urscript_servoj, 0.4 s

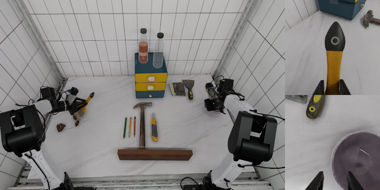R joints -16 101 72 -31 -5 -26, 422 -412 90, 49 -5 -87, 15 -98 14, 36. L joints 20 113 72 -20 59 60, 451 314 95, 52 -72 -46, -82 -57 -4, 20. Camera -93 -14 805, 64 -1 -77, -2 -100 0
servoj([-0.2828, 1.7653, 1.2586, -0.5447, -0.0947, -0.4462]) # right
rq_move(156) # right
servoj([0.3564, 1.9794, 1.2585, -0.3420, 1.0238, 1.0482]) # left
rq_move(199) # left

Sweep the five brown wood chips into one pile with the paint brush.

servoj([0.5443, 2.0064, 1.3466, -0.8186, 1.0509, 1.4773]) # left
rq_move(255) # left
